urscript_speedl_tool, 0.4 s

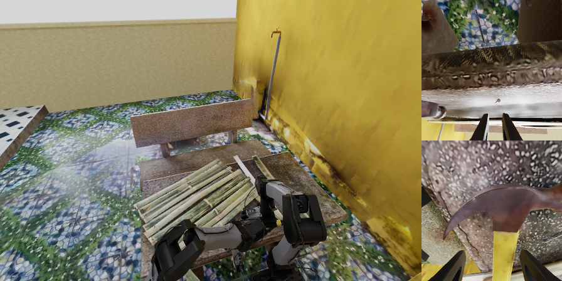R 255 856 518, 11 99 -5, 0 5 100, 64. L 93 865 459, -10 83 55, -99 -1 -16, 18. Camera 901, 0 59 81, 100 0 0

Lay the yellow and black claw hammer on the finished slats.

speedl(in_tool([0.006, 0.000, 0.026, 0.01, 0.00, 0.00]), a=5) # right
rq_move(79) # right
speedl(in_tool([0.005, 0.001, 0.007, -0.01, 0.01, 0.01]), a=5) # left
rq_move(204) # left
